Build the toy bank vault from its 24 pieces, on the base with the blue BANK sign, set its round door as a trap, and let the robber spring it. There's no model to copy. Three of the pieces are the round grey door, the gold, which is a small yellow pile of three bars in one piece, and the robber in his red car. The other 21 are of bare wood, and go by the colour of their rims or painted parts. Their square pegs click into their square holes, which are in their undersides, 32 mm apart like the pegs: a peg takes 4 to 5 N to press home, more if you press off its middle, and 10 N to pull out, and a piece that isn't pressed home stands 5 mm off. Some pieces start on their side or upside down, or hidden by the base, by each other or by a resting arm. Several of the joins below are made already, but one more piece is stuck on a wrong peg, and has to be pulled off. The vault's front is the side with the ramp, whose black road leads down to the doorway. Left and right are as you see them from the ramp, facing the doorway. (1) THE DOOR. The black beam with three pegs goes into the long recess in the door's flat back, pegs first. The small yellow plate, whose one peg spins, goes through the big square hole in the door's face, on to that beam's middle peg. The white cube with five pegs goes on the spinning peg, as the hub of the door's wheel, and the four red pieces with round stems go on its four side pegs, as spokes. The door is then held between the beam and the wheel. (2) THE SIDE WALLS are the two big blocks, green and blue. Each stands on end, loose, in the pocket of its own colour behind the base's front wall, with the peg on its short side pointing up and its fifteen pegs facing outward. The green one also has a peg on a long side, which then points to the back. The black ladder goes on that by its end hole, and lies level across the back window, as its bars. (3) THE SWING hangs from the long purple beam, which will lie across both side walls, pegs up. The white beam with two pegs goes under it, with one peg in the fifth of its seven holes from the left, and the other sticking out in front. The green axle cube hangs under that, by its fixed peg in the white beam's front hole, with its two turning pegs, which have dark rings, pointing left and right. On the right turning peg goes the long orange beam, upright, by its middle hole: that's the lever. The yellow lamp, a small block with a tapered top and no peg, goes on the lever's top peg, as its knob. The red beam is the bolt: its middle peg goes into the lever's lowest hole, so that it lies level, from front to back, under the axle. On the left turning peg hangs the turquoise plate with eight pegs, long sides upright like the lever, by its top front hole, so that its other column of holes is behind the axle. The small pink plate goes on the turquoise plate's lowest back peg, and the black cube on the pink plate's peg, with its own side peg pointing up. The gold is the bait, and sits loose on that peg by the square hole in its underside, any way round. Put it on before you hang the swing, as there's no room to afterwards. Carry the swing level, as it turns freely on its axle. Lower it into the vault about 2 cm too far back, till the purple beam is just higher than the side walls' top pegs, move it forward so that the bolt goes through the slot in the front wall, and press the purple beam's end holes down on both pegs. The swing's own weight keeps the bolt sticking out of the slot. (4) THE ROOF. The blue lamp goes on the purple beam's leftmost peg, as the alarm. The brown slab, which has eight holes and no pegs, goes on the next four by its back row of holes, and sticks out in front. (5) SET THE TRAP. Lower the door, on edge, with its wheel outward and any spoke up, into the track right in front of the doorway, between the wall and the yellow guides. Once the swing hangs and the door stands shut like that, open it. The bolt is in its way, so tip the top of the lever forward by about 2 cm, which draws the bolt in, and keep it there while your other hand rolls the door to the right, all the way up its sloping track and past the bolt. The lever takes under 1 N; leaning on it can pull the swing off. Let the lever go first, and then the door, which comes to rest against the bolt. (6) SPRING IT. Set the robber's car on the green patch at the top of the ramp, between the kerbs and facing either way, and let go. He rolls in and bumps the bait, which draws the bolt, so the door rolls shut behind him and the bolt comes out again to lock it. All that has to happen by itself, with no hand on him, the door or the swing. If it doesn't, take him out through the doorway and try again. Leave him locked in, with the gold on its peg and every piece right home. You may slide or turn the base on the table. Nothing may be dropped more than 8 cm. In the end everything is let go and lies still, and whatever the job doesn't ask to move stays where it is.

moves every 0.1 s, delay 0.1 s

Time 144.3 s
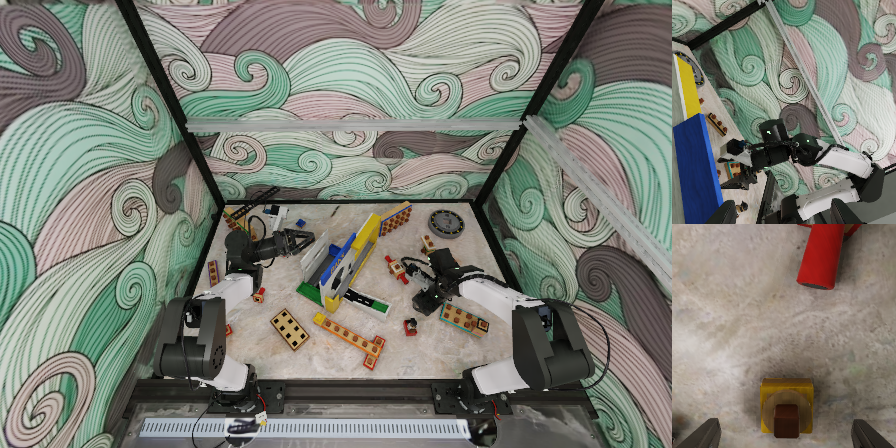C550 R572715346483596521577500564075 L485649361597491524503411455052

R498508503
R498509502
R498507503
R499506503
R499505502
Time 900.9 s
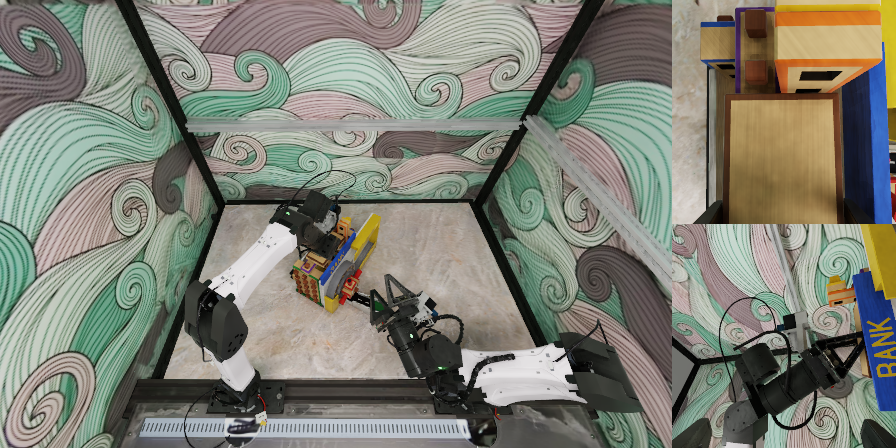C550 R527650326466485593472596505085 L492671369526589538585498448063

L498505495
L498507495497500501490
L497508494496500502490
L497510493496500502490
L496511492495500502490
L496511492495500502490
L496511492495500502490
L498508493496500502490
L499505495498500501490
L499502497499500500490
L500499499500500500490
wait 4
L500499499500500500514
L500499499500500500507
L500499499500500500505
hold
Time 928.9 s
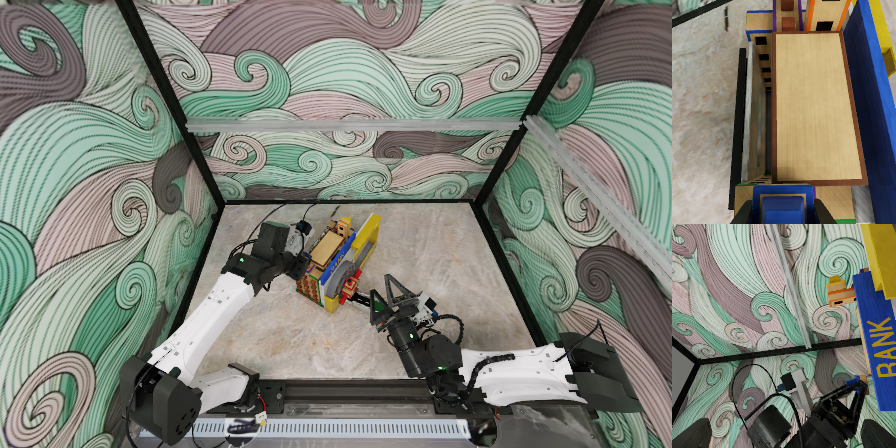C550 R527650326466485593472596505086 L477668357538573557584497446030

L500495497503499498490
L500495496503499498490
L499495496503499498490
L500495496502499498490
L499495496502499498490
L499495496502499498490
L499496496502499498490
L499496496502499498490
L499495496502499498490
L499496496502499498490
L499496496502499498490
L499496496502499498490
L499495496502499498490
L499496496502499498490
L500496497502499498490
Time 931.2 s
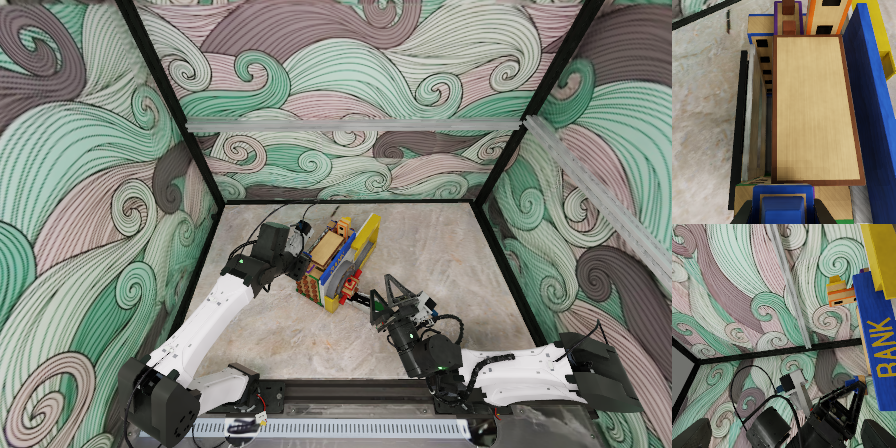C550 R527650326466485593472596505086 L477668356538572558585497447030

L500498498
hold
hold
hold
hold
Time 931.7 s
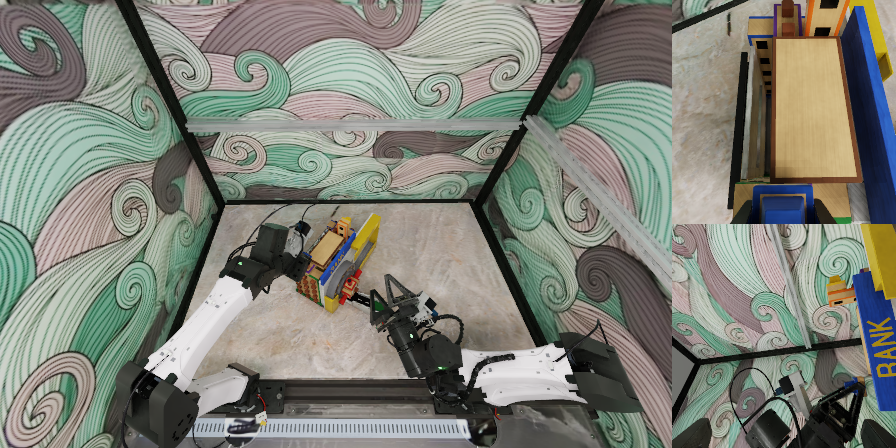C550 R527650326466485593472596505086 L477667356539571559585497447030

hold
L501501499
L501502499
L502504498
L502505498499500501490
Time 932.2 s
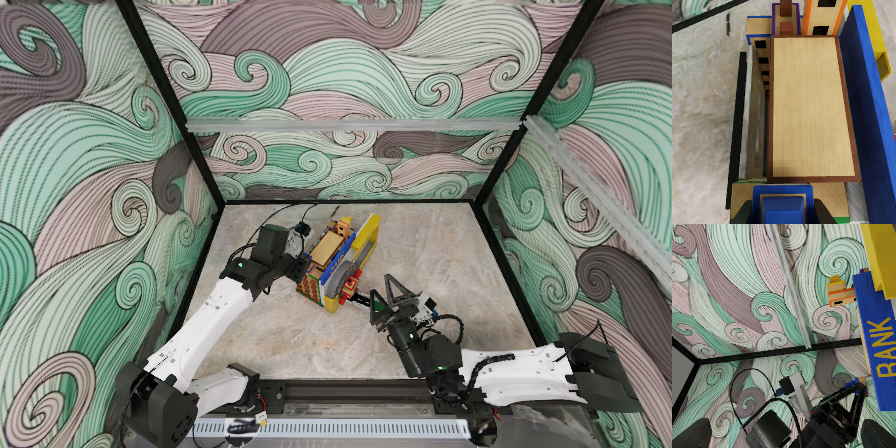C550 R527650326466485593472596505086 L477668355539571559585497447030

L502505498
L502505499
L501505499
L500503500
hold
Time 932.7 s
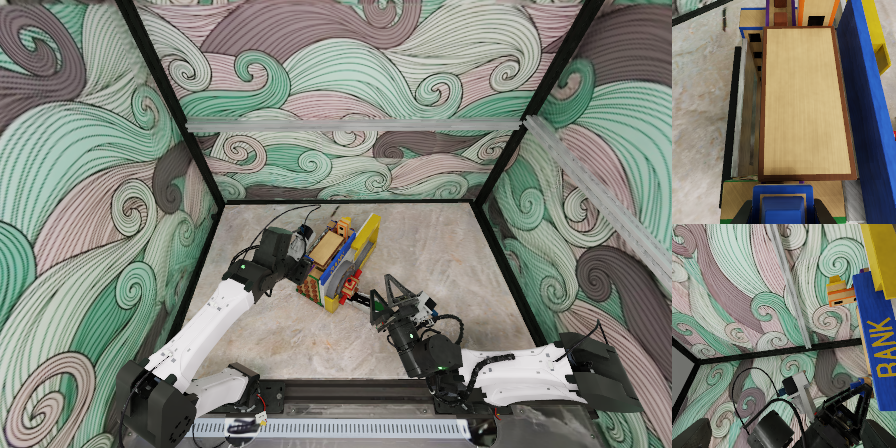C550 R527650326466485593472596505086 L478670355539572558585497447030

hold
hold
L500502501
L499504501
L499504501
L499503500
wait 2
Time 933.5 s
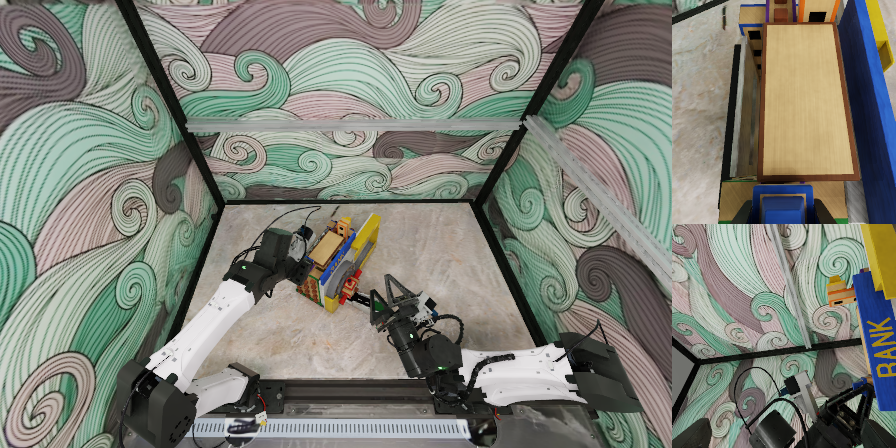C550 R527650326466485593472596505086 L478670355539572558585497447030

hold
L500502501
L499504501
L500505501
L499505501
L500504501
L500505501
L498508499498500501490
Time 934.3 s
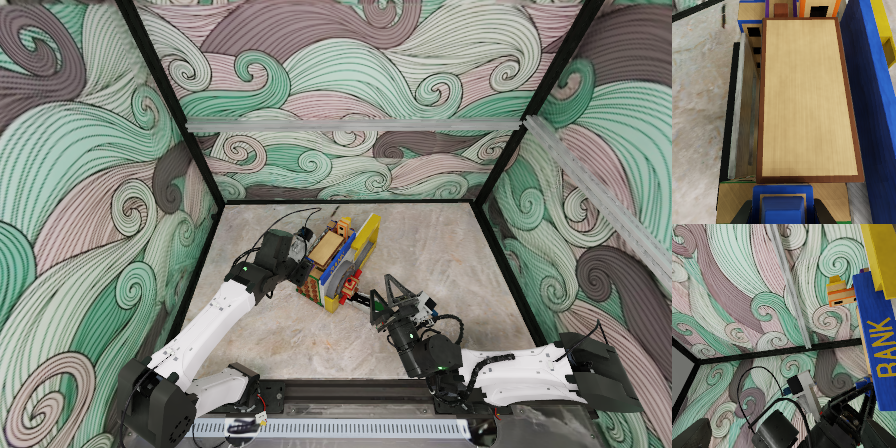C550 R527650326466485593472596505086 L478672355539572558585497447030

L497511497497500502490
L497513495495500502490
L496517493494500503490
L495521491492500504490
L494525489491500505490
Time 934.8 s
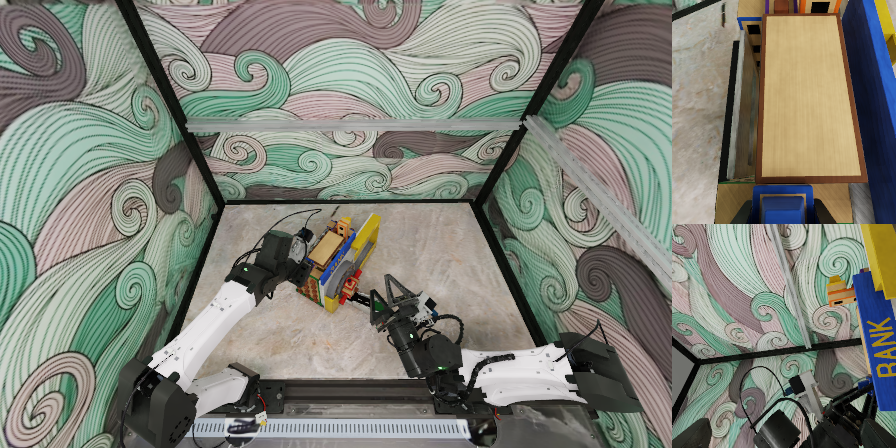C550 R527650326466485593472596505086 L478673355539571558585497447030

L493529487489500506490
L491532485488500506490
L491531485488500506490
L492529485488500506490
L494521489491500505490
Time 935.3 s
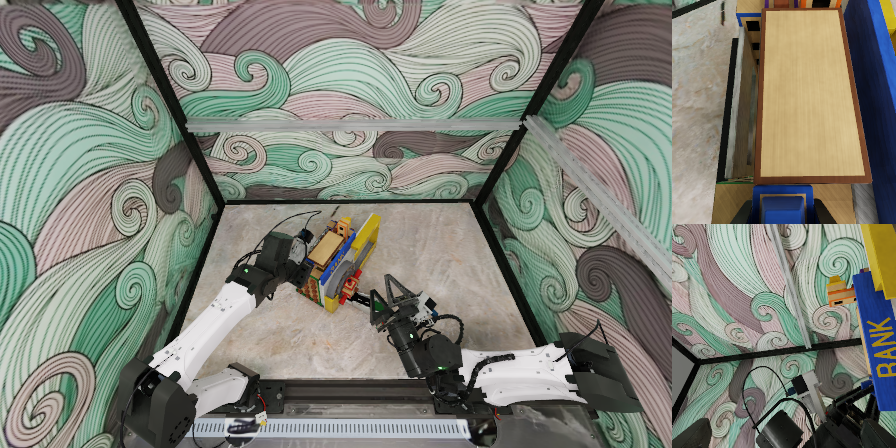C550 R527650326466485593472596505086 L478674355539571558585497447030

L496514493494500503490
L498507497497500502490
L500500501500500500490
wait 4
L500500501499500500523
L500501501499500500523
L500500500499500500520
hold
hold
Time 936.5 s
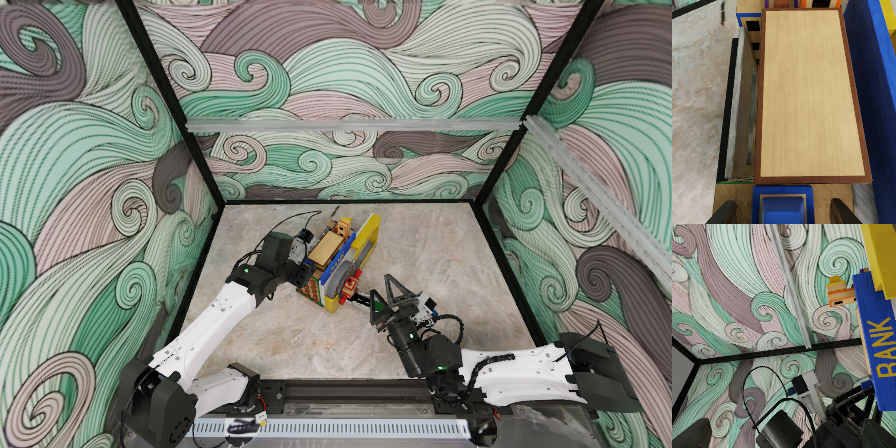C550 R527650326466485593472596505086 L478674355539571558585497447052

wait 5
R499501501501499498477 L496494495
R499503502502498495477 L493488490
R498506503504497491487 L488478481
R498509503506496487500 L484469475
R497512504508494483500 L487460481504502497500
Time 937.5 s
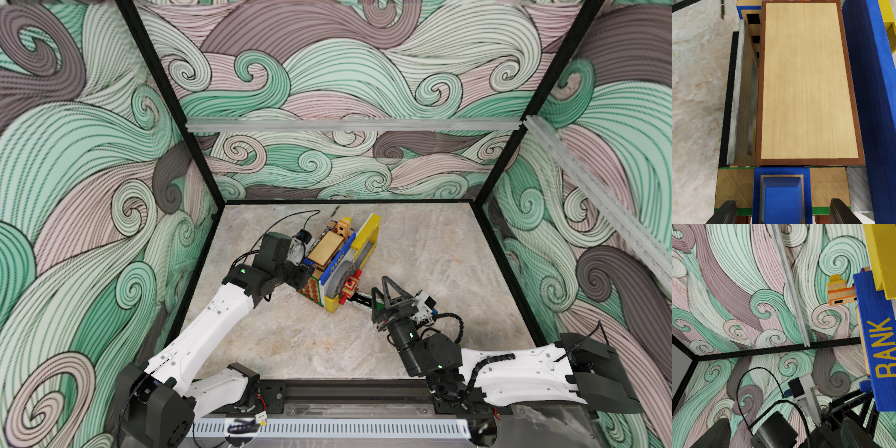C550 R526650327465485592475597506063 L476672352538573558585497448052

R495512504509493481500 L493457490504505495500
R494511503509492481500 L505469508504508495460
R493510501509492482500 L515481521504510495460
R493511501509492482500 L523492531503511494466
R494508500507494486500 L519494525504509495486
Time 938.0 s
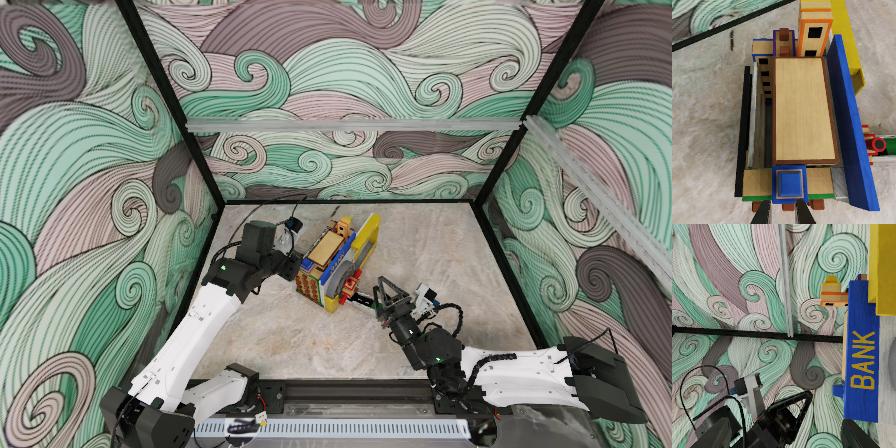C550 R526654329456485588494599514063 L475659354544567560584494445007

R494508500507494486500 L519487529507509494500
R495508500507493486500 L521480532510509492500
R496511502508494484500 L525479540511509491500
R496512502509493483500 L526482543511509491500
R494513501509492481500 L527482543511510491500
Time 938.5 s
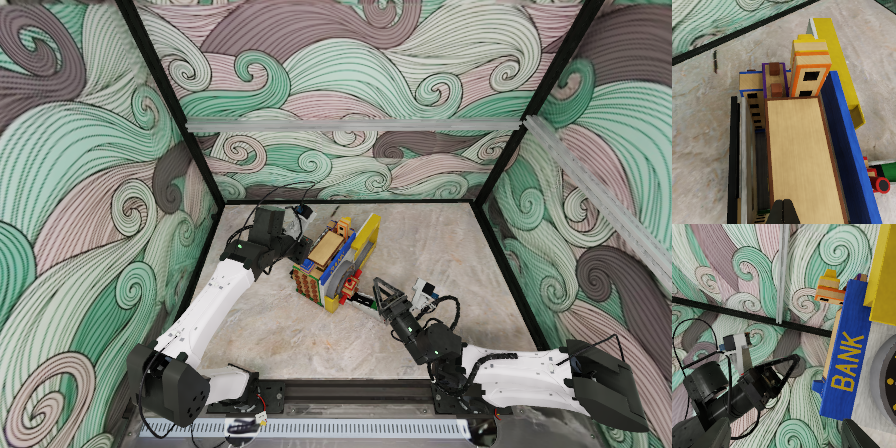C550 R525658331448486584511597523063 L484659367553563557578489439000

R494512501508493483500 L523481537511509492500
R494512500509492481500 L523480537512509492500
R494513501510491480500 L524481537512509492500
R496511500508493484500 L518483529510508494500
R495513500509492482500 L517487528509507494500
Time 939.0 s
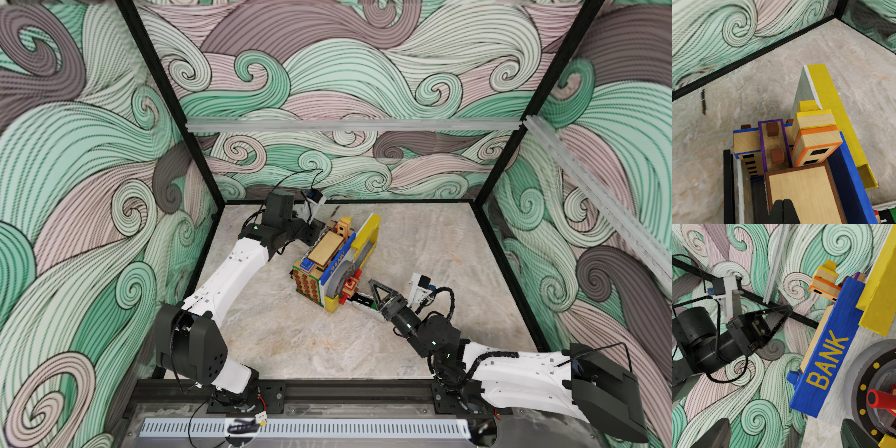C550 R524661333440490579528591532063 L491657380562555557573487433000

R494514500510492480500 L517489527509507494500
R495516502511491478500 L518495525509507494500
R494517503512491476500 L517503520508506495500
R493517502512490476500 L512507510507505496500
R492517502512490475500 L509508504506504497500
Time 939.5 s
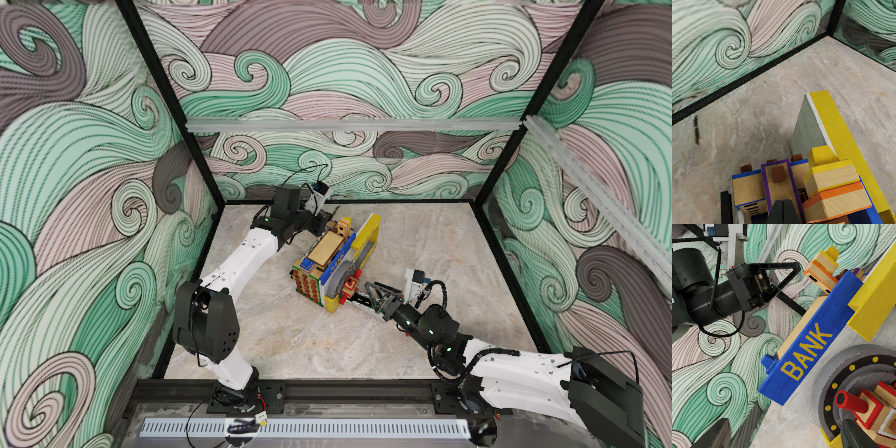C550 R524667335432498573545578544063 L497658389567548556569487429000

R492515503512489476500 L507513500504504498500
R491511504513489476500 L506516499502503499500
R491510504513489477500 L505511500502503499500
R491510504514489477500 L505508500502503499500
R493512504513490477500 L505506500502503499500
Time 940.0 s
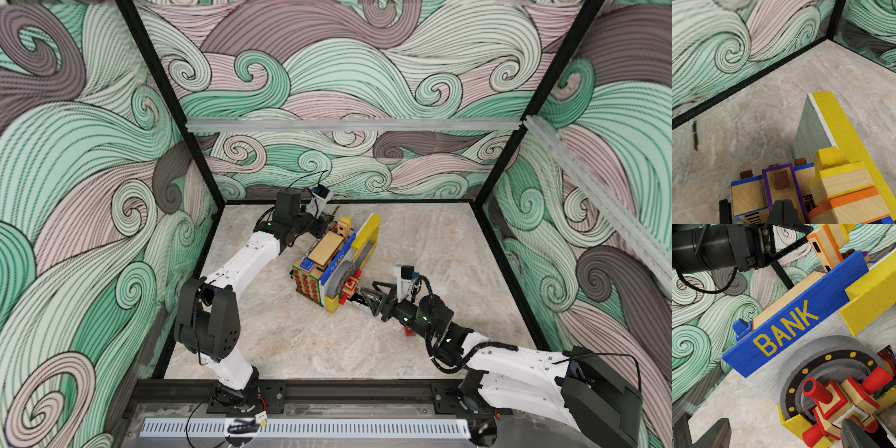C550 R522674338425513565561553560063 L497661390568546557568489428000

R494512505513490477500 L504506499501503499500
R494511506513490477500 L504507498
R494511507514491477500 L504507498
R494512506513491477500 L504507498
R495512506513491477500 L504507498
